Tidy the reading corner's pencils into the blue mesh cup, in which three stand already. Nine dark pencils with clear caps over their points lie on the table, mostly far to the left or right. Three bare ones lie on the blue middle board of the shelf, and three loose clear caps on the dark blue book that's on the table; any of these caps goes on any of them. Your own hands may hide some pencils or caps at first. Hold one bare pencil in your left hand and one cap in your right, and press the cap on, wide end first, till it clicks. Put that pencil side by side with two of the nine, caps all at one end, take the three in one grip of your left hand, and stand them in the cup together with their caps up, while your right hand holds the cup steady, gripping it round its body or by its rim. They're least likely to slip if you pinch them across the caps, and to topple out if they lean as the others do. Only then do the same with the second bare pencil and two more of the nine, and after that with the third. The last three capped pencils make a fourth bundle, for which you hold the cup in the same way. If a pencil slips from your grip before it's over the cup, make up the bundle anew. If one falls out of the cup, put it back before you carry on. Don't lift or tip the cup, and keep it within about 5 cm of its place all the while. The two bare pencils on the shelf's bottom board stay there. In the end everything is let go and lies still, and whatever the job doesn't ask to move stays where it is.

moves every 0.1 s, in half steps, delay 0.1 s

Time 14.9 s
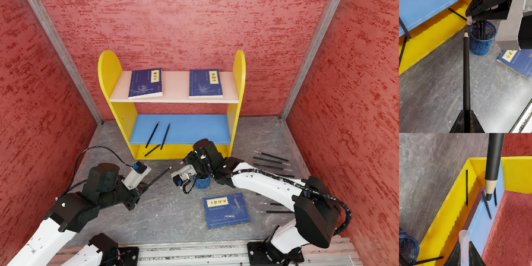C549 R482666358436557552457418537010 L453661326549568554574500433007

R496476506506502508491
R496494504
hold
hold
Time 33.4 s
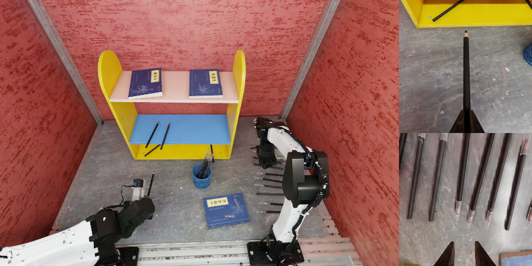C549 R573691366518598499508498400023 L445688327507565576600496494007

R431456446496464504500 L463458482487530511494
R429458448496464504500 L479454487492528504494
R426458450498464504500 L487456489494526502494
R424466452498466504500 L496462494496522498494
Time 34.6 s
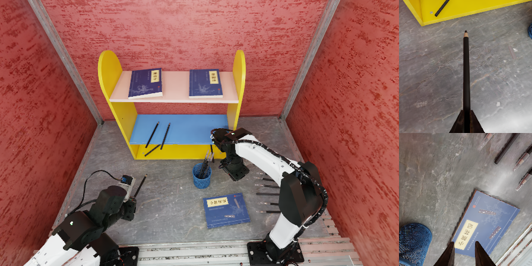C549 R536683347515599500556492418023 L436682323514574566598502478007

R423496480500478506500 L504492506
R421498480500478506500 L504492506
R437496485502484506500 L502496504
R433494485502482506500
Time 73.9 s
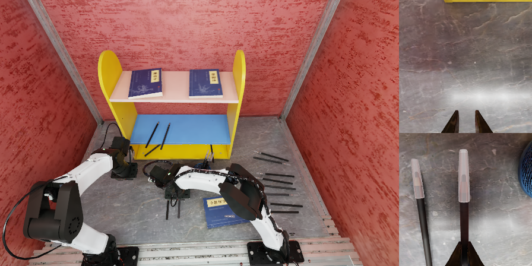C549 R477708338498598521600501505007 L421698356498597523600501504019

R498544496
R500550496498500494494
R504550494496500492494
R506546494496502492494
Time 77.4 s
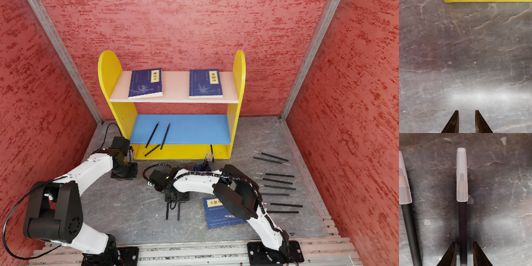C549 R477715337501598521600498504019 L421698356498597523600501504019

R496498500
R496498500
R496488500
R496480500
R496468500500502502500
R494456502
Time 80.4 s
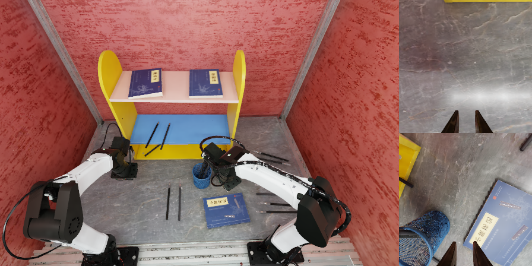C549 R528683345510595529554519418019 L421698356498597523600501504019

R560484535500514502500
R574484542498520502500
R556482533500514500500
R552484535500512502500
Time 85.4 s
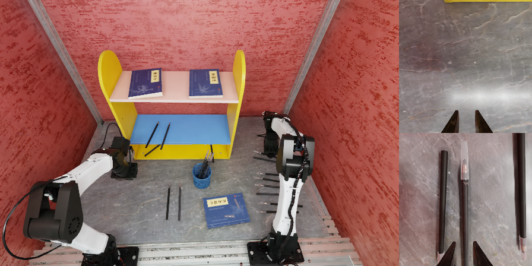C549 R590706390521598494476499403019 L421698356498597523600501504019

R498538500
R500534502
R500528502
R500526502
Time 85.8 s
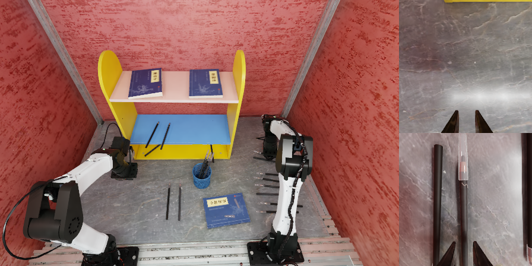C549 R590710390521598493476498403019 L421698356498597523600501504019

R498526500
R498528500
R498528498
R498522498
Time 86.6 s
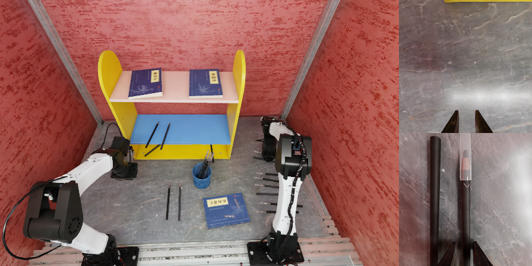C549 R590714390521598494476499403019 L421698356498597523600501504019

R498510496
R498510496
R498510494
R498510494
R498510494
R498510494
R498510494
R498510494
R498510494498498502481
R498510494498498502481
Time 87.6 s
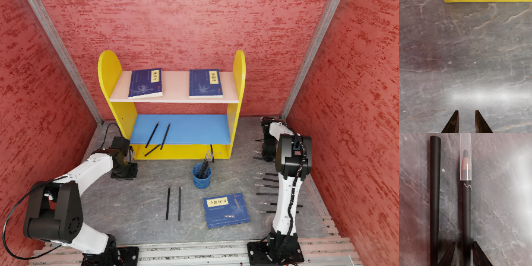C549 R590714390521598494476500403019 L421698356498597523600501504019

R497510490496498502494
R497510490496498502494
R497510490496498502494
R497486490
R497464490
R485428483498486502494
R471390474502474502494
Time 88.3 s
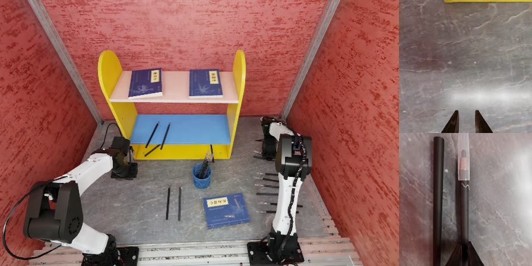C549 R590714390521598495476500403007 L421698356498597523600501504019

R446366467512464503494
R420354456518458503494
R401366445516456503494
R399384443514458503494
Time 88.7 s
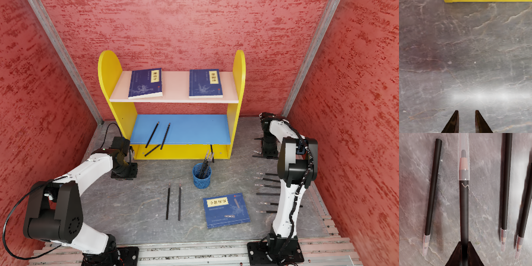C549 R585702385522598499487502401007 L421698356498597523600501504019

R407404445512462505494
R417412446510466505494
R422420450510468505494
R424428452510470505494
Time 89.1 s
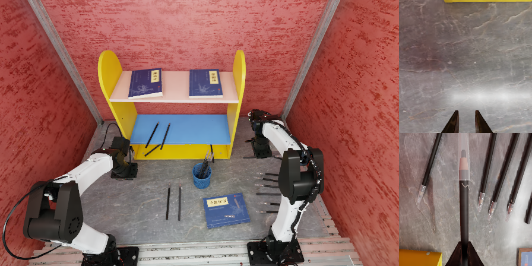C549 R569686376521597510510508401007 L421698356498597523600501504019

R444446463508476504494
R444450463508478504494
R440452461510476505494
R448456467510480505494
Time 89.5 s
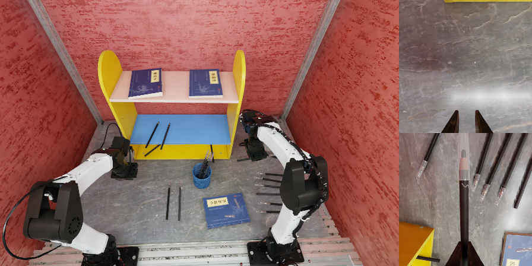C549 R559680370519597514521510403007 L421698356498597523600501504019

R440454465512478505494
R438458463512478505494
R438462463510480505494
R430464460512480505494
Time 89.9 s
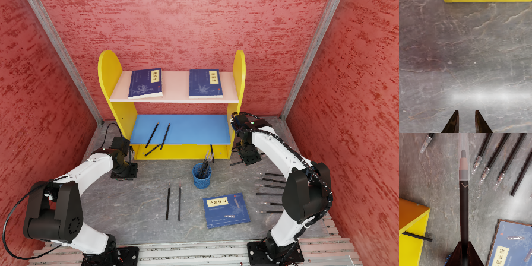C549 R551678365517597518532512406007 L421698356498597523600501504019

R430468460514482505494
R426472456514480505494
R422476458516480505494
R422478464516480505494
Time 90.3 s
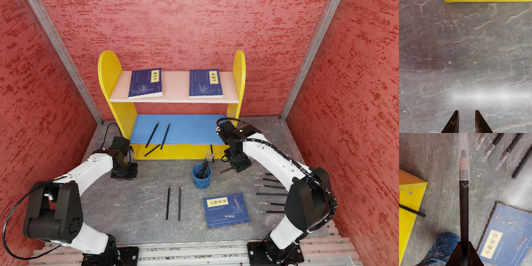C549 R537676357513597522546514412007 L421698356498597523600501504019

R420480468518482507494
R445478483516488507494
R443480483516488509494
R437480481516486507494
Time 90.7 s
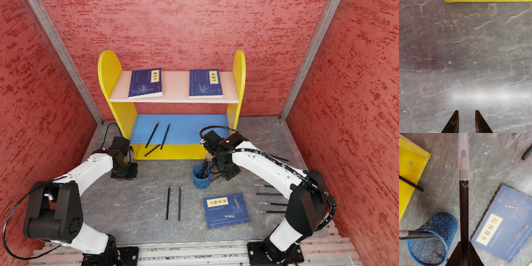C549 R526677350511596526556516419007 L421698356498597523600501504019

R429482474516484507494
R417484470512478507494
R419488472510478505494
R435488485508482504494
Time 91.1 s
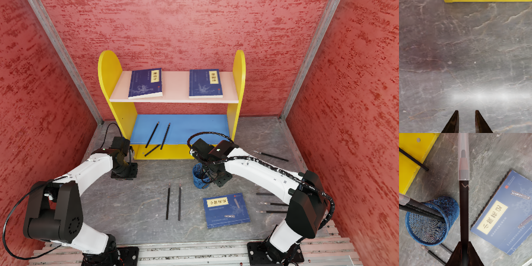C549 R516678344508595530565518426007 L421698356498597523600501504019

R427482486506480504494
R421476484506476504494
R434476489506480504494
R435482477502476500494
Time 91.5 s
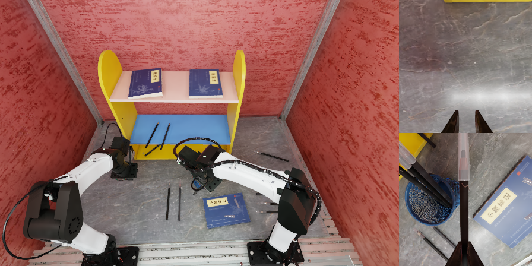C549 R507679341506595530572517433007 L421698356498597523600501504019

R433482473500474498494
R443480481502478500494
R437484475500472500494
R437486473498470498494
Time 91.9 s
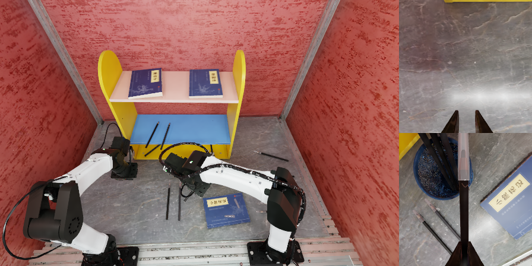C549 R496681336505595530580514442007 L421698356498597523600501504019

R423488472498466498494
R420494466496462498494
R429500470494462496494
R437502475494462496494
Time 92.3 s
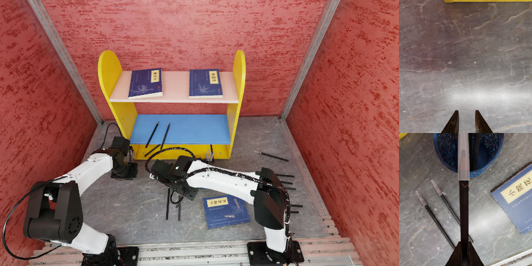C549 R486683332504596529589511455007 L421698356498597523600501504019

R437514479492462498494
R435524479492460498494
R438540491490460497494
R442550501490458499494
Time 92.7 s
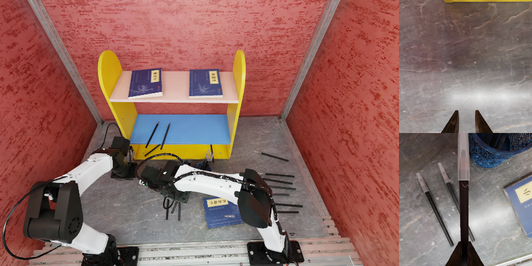C549 R479689330506596527595503470007 L421698356498597523600501504019

R452530504492468506494
R456526508494468508494
R460522508494470508494
R463530512494472506494
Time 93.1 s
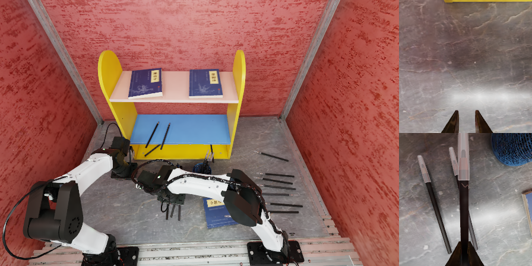C549 R474697330505597524599499485007 L421698356498597523600501504019

R469534510494476504494
R476520507494482506494
R478512503496484506494
R480508501496486508494
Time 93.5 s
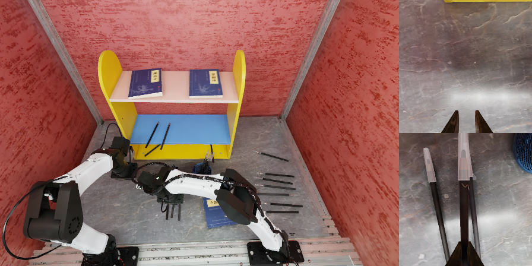C549 R472703332504597523600497495007 L421698356498597523600501504019

R482512501496486506494
R484514501494488506494
R484514501494488506494
R484512501494490506494
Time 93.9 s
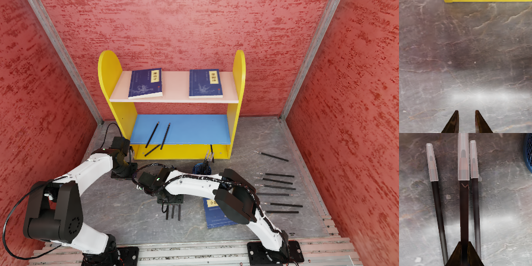C549 R472706332504597523600496500007 L421698356498597523600501504019

R484510499496490506494
R482504499496492506494
R484500499496494506494
R484496499496494506494
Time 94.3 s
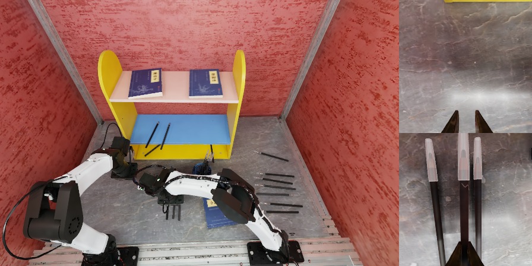C549 R472708332504597522600495503007 L421698356498597523600501504019

R484492499496496508494
R482490499496496508494
R484490499498498508494
R486490501500498506494
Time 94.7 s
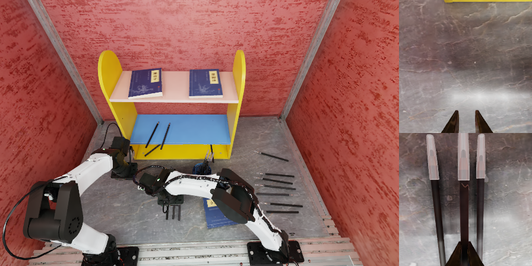C549 R471709332503598521600496504007 L421698356498597523600501504019

R488490501
R490490501
R494492502
R498494502
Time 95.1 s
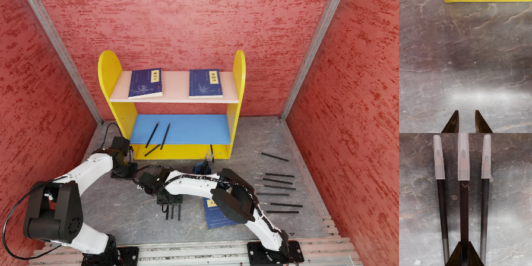C549 R470708332501598520600498505007 L421698356498597523600501504019

R500496500
R500496500
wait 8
R500508500
R500518502
R500524500
R504530500
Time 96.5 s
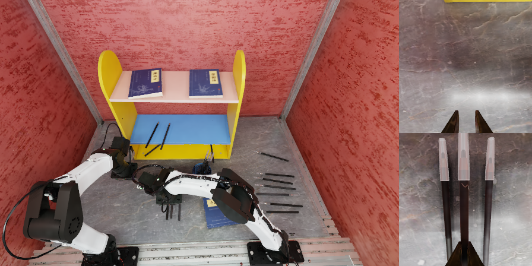C549 R469708332500598521600499505007 L421698356498597523600501504019

R508534498
R508536498
R510538497
R510540497498500494494
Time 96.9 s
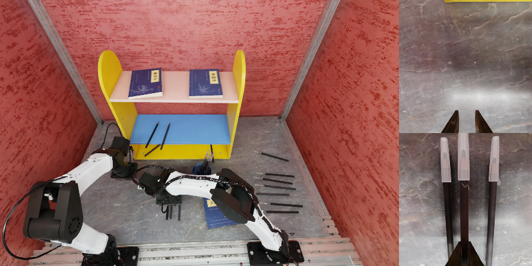C549 R468710333498598522600501505007 L421698356498597523600501504019

R512538497496500494494
R510534497496500494494
R512532497496500494494
R512532497496500492494
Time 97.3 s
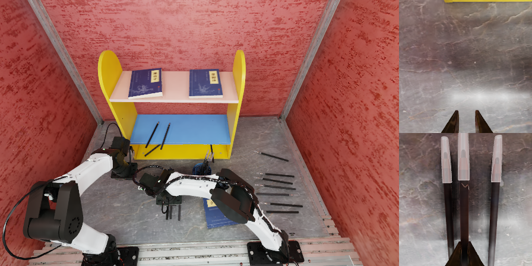C549 R468710333497598522600502505007 L421698356498597523600501504019

R514532495496500492494
R514532495496500492494
R512528497496500492494
R510520497498500494494
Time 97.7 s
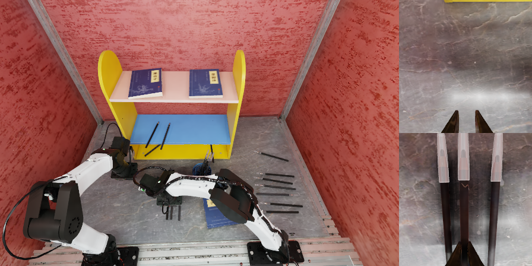C549 R469712333498598522600501505007 L421698356498597523600501504019

R504510498
hold
hold
hold
R502500500500500500514 L500500500500500500540
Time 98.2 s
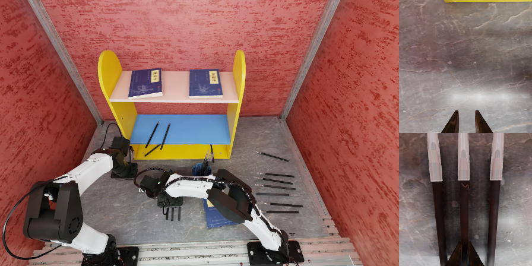C549 R470714332500598521600499505007 L421698356498597523600501504019

R502500500500500500513 L500500500500500500540
R502500500500500500510 L500500500500500500540
L500500500500500500522
L500500500500500500512
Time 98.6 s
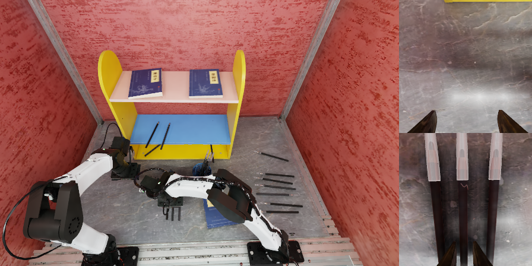C549 R470715332501598521600498505019 L421698356498597523600501504072

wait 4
R498488500
R498478500
R498468500
R498456500502496502500
R504428498508486508500
R508400498513478513500
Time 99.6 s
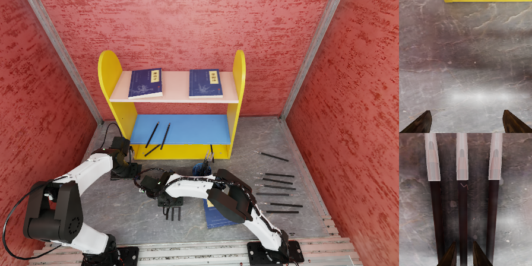C549 R470714332501598521600498506019 L421698356498597523600501504079

R522382493521468519500
R526380493527462525500
R520412499523470521500
R518420503525468521500 L516502491498500500500
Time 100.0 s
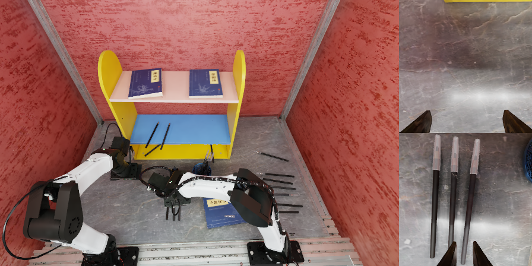C549 R477702330492596525598503519019 L421698356498597523600501504079

R518422503527464523500 L535504480
R520434501525470519500 L533504478496498500500
R516426509525472521500 L548506468494498500500
R511430515525472523500 L556506463492494500500
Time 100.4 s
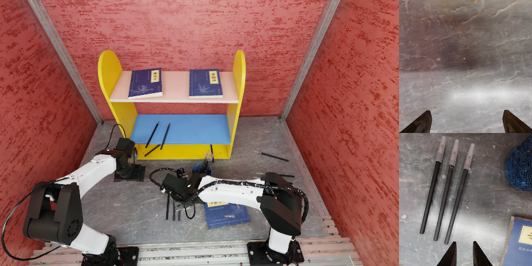C549 R484696327483594529594507533019 L425699354499597523600500502079

R525438515525472521500 L568508455492492500500
R535442522525472523500 L576510454490492499500
R533444528525470525500 L574510458490490501500
R533450530525468525500 L574510464490488501500
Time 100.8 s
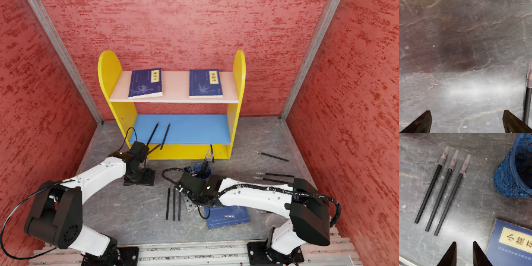C549 R493690329471589535588510547019 L438699348500598519600500499079

R511456523519472521500 L547510476492488502500
R511456523519468523500 L549510486492488502500
R519456525521466525500 L560506495492488502500
R531458526521466525500 L566504499494490502500
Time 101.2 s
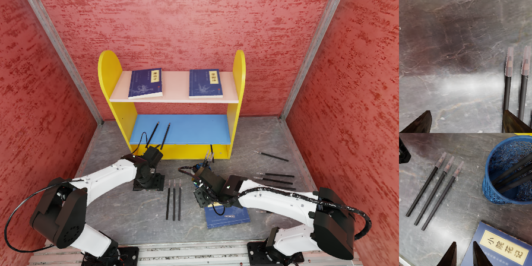C549 R501688332462585536581512558019 L448701343500599515600500501079

R531456528525462527500 L578504502492492502500
R526456531527458529500 L576506506492490502500
R523462529525458527500 L570506508492490502500
R520470535529452530500 L564508507492490502500
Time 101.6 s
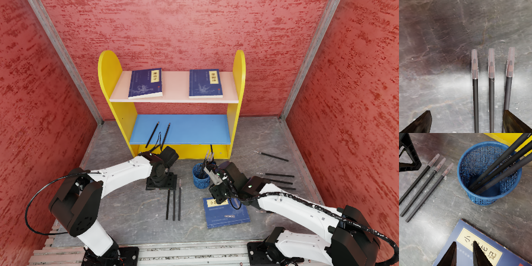C549 R513687337452579537573513567019 L462702345500599513600500501079

R516478539532446532500 L558508505490492503500
R520492547534442534500 L538506504492492504500
R512492547536440534500 L518506499494494502500
R494486540537444530500 L500504492494494502500
